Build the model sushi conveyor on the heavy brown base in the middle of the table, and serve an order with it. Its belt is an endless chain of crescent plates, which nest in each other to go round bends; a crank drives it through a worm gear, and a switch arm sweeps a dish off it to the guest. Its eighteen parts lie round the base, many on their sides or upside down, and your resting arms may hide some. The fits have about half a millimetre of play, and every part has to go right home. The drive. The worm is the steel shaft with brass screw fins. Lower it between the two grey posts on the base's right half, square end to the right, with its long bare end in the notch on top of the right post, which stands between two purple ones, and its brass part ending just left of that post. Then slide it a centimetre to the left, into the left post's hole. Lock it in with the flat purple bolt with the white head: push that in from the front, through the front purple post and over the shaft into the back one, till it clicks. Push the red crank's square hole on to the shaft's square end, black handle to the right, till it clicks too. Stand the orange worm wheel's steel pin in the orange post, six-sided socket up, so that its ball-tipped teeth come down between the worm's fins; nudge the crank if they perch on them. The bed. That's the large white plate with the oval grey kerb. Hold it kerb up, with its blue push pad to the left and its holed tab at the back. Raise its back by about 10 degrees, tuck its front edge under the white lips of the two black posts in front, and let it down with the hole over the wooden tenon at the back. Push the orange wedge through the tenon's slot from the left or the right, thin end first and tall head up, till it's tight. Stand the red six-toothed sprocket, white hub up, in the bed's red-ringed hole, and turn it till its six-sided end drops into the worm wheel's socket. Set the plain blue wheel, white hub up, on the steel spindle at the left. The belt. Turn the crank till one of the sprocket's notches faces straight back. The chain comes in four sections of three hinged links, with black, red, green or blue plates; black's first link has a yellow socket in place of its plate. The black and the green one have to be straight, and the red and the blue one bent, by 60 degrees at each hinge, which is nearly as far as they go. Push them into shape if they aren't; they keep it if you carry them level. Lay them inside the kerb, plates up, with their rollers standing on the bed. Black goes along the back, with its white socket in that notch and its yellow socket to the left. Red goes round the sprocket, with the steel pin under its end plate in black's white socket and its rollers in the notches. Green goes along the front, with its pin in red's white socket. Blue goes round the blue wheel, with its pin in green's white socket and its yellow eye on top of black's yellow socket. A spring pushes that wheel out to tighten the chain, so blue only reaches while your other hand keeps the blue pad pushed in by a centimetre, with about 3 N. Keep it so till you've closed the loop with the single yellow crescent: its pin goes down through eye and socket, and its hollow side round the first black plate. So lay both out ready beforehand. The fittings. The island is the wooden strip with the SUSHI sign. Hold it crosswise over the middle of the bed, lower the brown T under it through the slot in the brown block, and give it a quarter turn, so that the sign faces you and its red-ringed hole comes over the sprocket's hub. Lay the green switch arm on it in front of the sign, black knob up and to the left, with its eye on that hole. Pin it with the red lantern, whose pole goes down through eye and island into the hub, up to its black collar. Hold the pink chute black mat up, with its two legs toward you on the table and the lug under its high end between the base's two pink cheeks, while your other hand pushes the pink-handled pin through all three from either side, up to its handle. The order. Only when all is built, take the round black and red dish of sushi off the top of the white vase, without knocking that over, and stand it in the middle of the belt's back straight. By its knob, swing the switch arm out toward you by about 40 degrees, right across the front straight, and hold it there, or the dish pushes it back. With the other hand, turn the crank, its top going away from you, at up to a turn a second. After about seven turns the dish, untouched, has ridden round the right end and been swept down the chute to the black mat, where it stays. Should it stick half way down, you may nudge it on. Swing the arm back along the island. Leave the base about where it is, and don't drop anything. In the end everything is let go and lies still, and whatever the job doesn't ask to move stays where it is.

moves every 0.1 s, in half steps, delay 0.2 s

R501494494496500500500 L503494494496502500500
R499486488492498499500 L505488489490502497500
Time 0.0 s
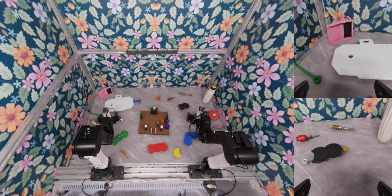C550 R592696382506538592599507491095 L423693383470524593596508528094

R498472480488498499500 L508478479486506496500
R499460476486496498500 L511470475483506494500
R497458472480494498500 L513478471477508493500
R496464463472494499500 L513488469469508493500
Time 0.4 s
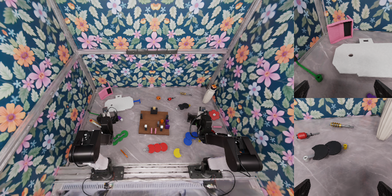C550 R592692380506541591599506490095 L424689381472527592596509527094

R497472455464492498500 L516492464465510492500
R497476449460492498500 L516494460463510490500
R496476441458492497500 L517492456459510489500
R495476435456492497500 L515492451457510489500
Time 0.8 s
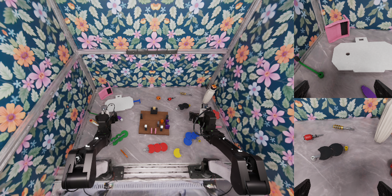C550 R592682376504549587600505493095 L426682377477536590597509521094

R493470431454490497500 L516488445455510489500
R496464427452490497500 L517486437453510489500
R496464427454490497500 L520482432451512487500
R494466425456490497500 L520478428449512486500
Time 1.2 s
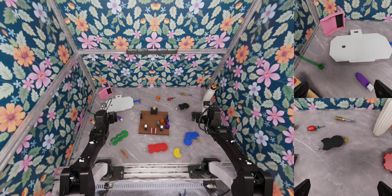C550 R591674369502563578600503495095 L429677371483552584599508515094

R494474429460490498500 L520478426451514487500
R495478435462492498500 L522478424451514489500
R496488445468494499500 L522484428455514491500
R497494455474494499500 L519488434459512491500
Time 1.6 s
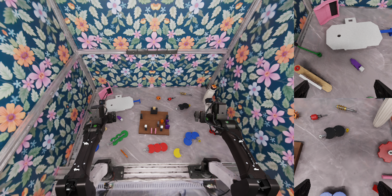C550 R591667361500575567600501498095 L432669364491568573600504508094

R498500466482496498500 L514498445465510492500
R498500478488496499500 L511500453470508495500
R497496488494498499500 L506500464480506496500
R499492494 L505498476488504499500
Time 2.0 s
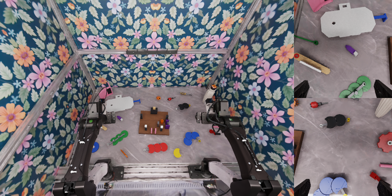C550 R591667357500581558600500500095 L434667358497579561600501503094

R498490498 L502498484494504499500
R500488498 L501494490
R500488500 L501492494
R500488500 L500490496
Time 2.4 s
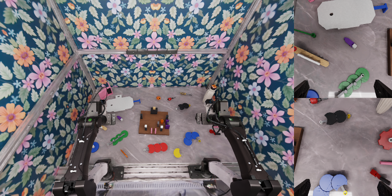C550 R591667356500582557600500500095 L435668355498582557600501502094

R500488500 L498490496
R502488500 L498490498
R502488500 L498490498
R500490500 L498490498
R498494498 L498490498
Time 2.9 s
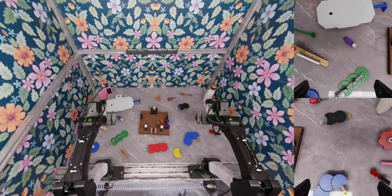C550 R591667356500582557600500500095 L435668355499582557600501501094

R498494498 L498490498
R500494500 L498490498
R500494500 L500494498
R500494500
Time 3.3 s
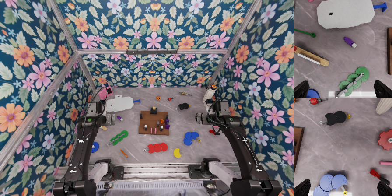C550 R591667356500582557600500500095 L435667355499582557600501501094

R500494500
R500494500
R500494500
R500494500
R500496500
hold
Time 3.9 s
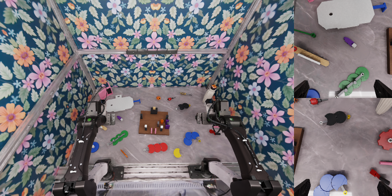C550 R591666356500582558600500500095 L435667355499582557600501501094

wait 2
R502504518500494496500
R504508539501490494500
R506516573501484488500
R507516599504478484500
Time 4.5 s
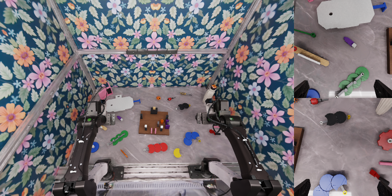C550 R591667357500583556600499502095 L435667355499582557600501501094

R510518628509470477500
R514520646511464473500
R515522657514458467460
R517522661514456465460
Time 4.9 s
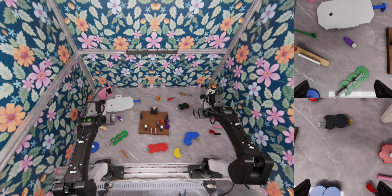C550 R592673373500585553598491515095 L435667355499582557600501501094

R519524659514452463460
R521526659512450461460
R521532655511448457460
R522538651509446455474
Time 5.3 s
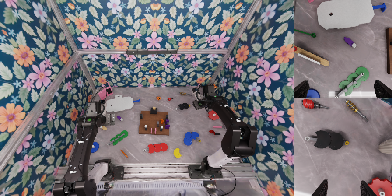C550 R593680398500584555590476537027 L435667355499582557600501501094

R520546645507442452491
R521552643505440450500
R522558631506438448500
R521562619504436446500
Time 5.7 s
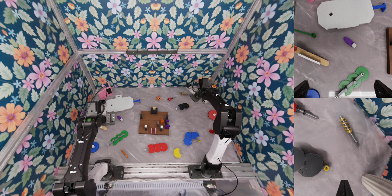C550 R596687423502582558569457558000 L435667355499582557600501501094

R520562597502438448500
R519562585499440450500
R514562560498456462500
R512566541495470473500
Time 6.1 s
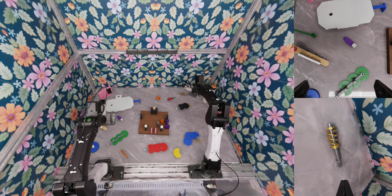C550 R599695441504579561536442573000 L435667355499582557600501501094

R508562521494482483500
R506552515495492491500
R505538507494496495500
R506526505
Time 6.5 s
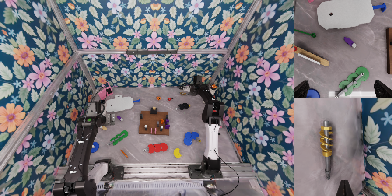C550 R600703447504579561520439577000 L435667355499582557600501501094

R504520500
R504524496
R502524496
R504524496
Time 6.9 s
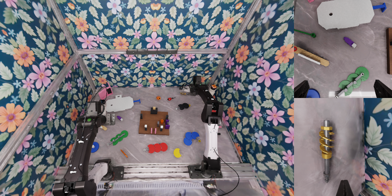C550 R600703448504578562518438577000 L435667355499582557600501501094

R504524496
R504524496
R502526496
R504526496
R502524496
R502520496
R502518496
R502518496
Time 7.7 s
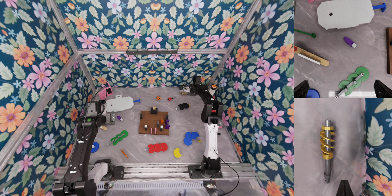C550 R600704448504579561518439577000 L435667355499582557600501501094

R502518496
R502518496
R502516496
R502516496
R502518496
R502516496
R502516496
R502516496
R504528502498502500500
R505538509500502500500
R506546517502502500500
R508546523506502501500
R507540525508502499500
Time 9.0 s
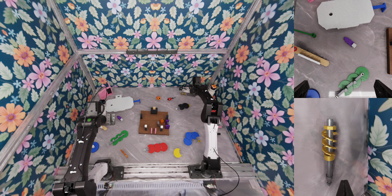C550 R600708448505579561519440578000 L435667355499582557600501501094

R507530529510502499500
R505520527510500499500
R505516525510500499500
R504506519508500499500
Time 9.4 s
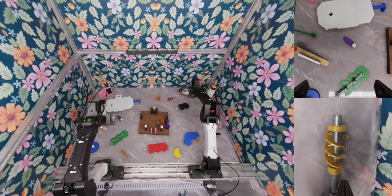C550 R601715451505579562519439577000 L435667355499582557600501501094

R503500512508500499500
R501498510
R501498508
R502502504
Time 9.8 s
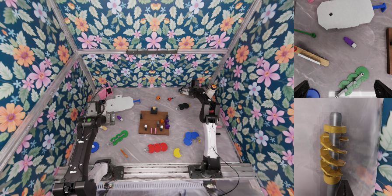C550 R601715453505577564519436575000 L435667355499582557600501501094

R502504502
R502504502
R500504502
R500504500
R500504500
R500504500
R500506500
R500506500
R497506488497506506500
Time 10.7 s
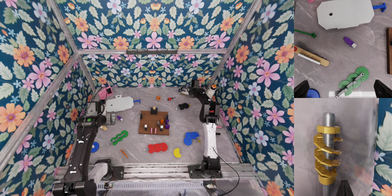C550 R601715453506576565519436574000 L435667355499582557600501501094

R497508475495512511500
R495506469494522519500
R496498465495530528500
R492498459493536531500
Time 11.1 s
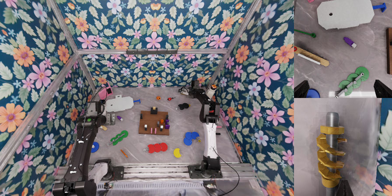C550 R601716453506576565523436573000 L435667355499582557600501501094

R492498459490540535500
R490500461490542537500
R488500460488542537500
R487500456486542537500
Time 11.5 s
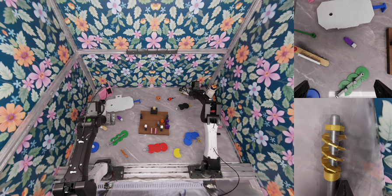C550 R601716450506577564544440567000 L435667355499582557600501501094

R487500456484542536500
R483500456484542536500
R479502455484542536500
R477502455484542536500
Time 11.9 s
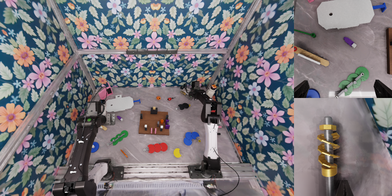C550 R601716448506579561565450558000 L435667355499582557600501501094

R473502457484542536500
R468502458484542536500
R464502458482542536500
R462502460482542534500
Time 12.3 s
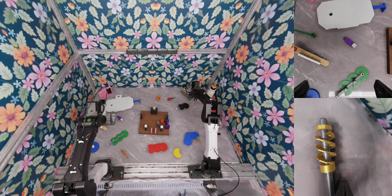C550 R600715445505581559582463544000 L435667355499582557600501501094

R460502461482542534500
R460502463482542534500
R460500465482540534500
R463500468485536531500
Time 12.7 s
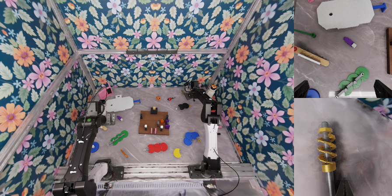C550 R598715443505583555594477526000 L435667355499582557600501501094

R467500472487530527500
R472500479490520519500
R474500481490512515500
R476500483493504509500
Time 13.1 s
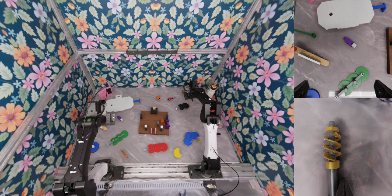C550 R596715442505586551599488511000 L435667355499582557600501501094

R477500485493502507500
R477500485493500507500
R477500485495500506500
R477500485493498505500
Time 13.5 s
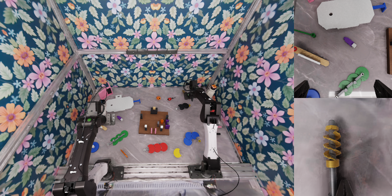C550 R596715441504586551599490509000 L435667355499582557600501501094

R477500485493498505500
R477500485493498505500
R477500485493498505500
R477500485493498505500
R477500485493498505500
R479500488493498505500
R481500488496496504500
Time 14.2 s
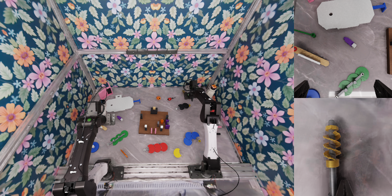C550 R596715441504586550599491508000 L435667355499582557600501501094

R487500491
R493500493
R495500493
R495500493
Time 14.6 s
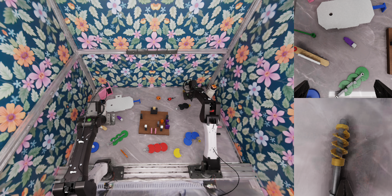C550 R594715440503587549599492509000 L435667355499582557600501501094

R495500493
R495500493
R495500493
R495500493
R495500493
R495500493
R496500496
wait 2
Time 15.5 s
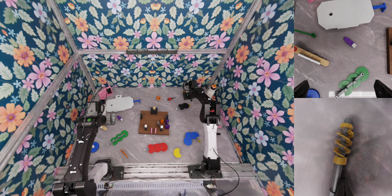C550 R593715440502587549599493510000 L435667355499582557600501501094

hold
R505482492
R507466487
R510454485
R513442489
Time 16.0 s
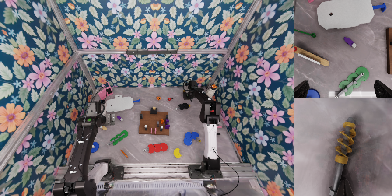C550 R593715438501588547599494510000 L435667355499582557600501501094

R513436495510506501500
R510434497516510504500
R507430493519516510528
R505426492522522517528
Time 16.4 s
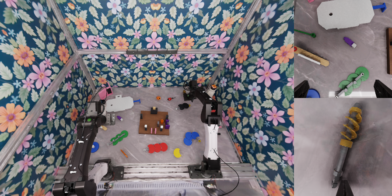C550 R592713432499591542599496511000 L435667355499582557600501501094

R501418492528526521519
R501412494532530524500
R505430513532526520500
R506448535531522515500
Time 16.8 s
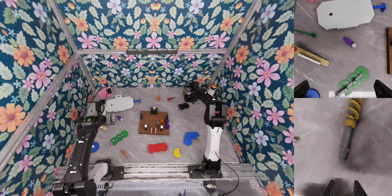C550 R589708423495590543600505502027 L435667355499582557600501501094

R510470551527516509500
R515486550522512504500
R515486544518510500500
R516488538516508500500
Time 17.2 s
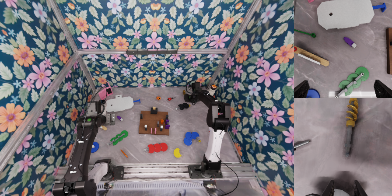C550 R588705424492587549599512496027 L435667355499582557600501501094

R516490534514508498500
R517492532514506498500
R517492530512506497500
R517494530512506497500
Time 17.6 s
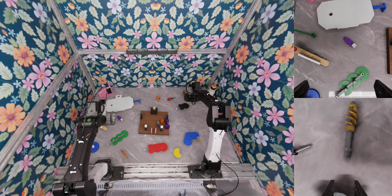C550 R588704425492586551599512495027 L435667355499582557600501501094

R517492530512506497500
R517492530512506497500
R517492530512506497500
R517492530512506497500
R517494526510506497500
R516498520506504497500
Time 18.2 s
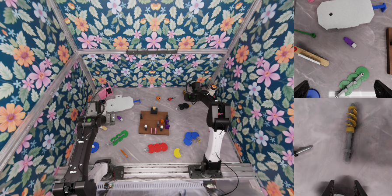C550 R588704426492585553599513495027 L435667355499582557600501501094

R513500513
R511500511
R509498511
R509498511
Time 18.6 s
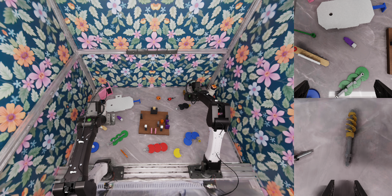C550 R588704427492584554599513495027 L435667355499582557600501501094

R511496511
R511496511
R511496511
R511496511
R513496511
R509498509
R505498507
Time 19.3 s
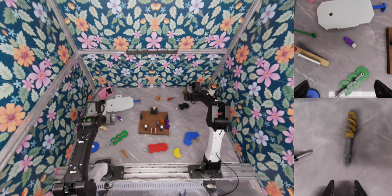C550 R588704428493584554599512494027 L435667355499582557600501501094

R506498505
R506498505
R504498504
R504498504
R504498504
R504496504
R504496504
R504496502
hold
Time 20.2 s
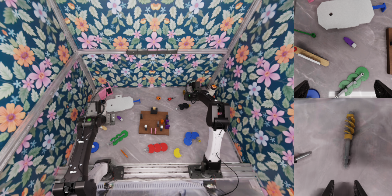C550 R589704428493583555599512494027 L435667355499582557600501501094

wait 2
R501514506500504500500
R501528510500508502500
R500542516500510502500
R500548518500512504500
R500540520500510502500
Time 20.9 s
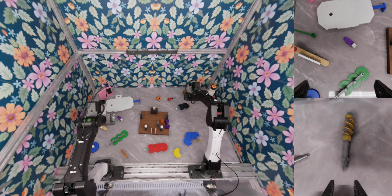C550 R590707429495584555599512491027 L435667355499582557600501501094

R500528522502508502500
R498516522504504500500
R496512520
R495506513
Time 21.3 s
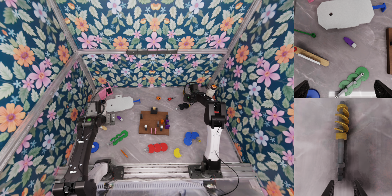C550 R590714432496584554598513487027 L435667355499582557600501501094

R495504510
R493500505
R494500501
R494502501
